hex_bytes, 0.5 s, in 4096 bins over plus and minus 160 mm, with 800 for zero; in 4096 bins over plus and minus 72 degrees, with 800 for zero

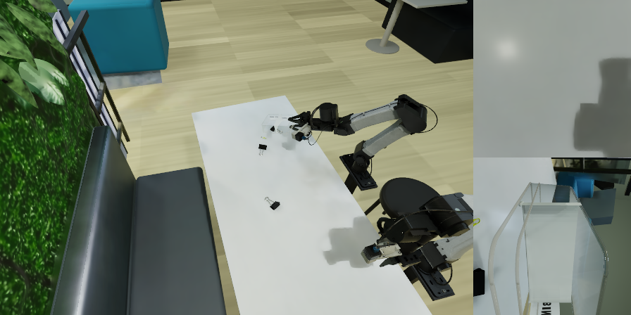R 252 821 958, -84 30 45, -27 -95 12, 41. L 413 775 292, -29 95 -9, -28 0 96, 26. Camera 979, -1 74 67, 100 1 0

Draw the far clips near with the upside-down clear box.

7FA7E581A80C803801FFF800800800800800800B8E
